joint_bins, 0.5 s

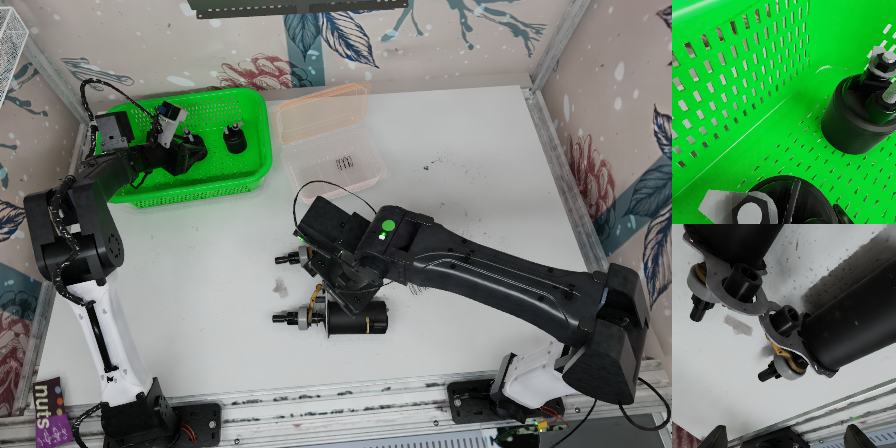R joints 57 91 79 -60 -3 104, 186 -9 160, 10 29 -95, -71 -65 -28, 63. L joints 9 140 102 -9 42 32, 599 288 36, 59 -58 -56, -67 -74 6, 50. Camera -43 -7 847, 45 -3 -89, -8 -100 -1

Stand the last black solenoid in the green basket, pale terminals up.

127 127 126 128 126 127 174 128 128 127 130 129 127 22
